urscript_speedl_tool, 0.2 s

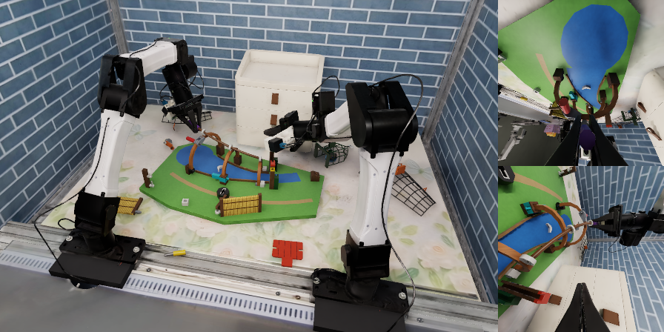R 59 544 859, -84 32 44, -23 -94 24, 0. L -162 563 913, 34 90 -27, 60 2 80, 12. Camera 704, 0 62 79, 100 0 0

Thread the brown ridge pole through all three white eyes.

speedl(in_tool([0.000, 0.000, 0.000, 0.00, 0.00, 0.00]), a=5) # right
rq_move(255) # right
speedl(in_tool([-0.019, 0.001, 0.016, 0.00, -0.01, -0.07]), a=5) # left
rq_move(255) # left
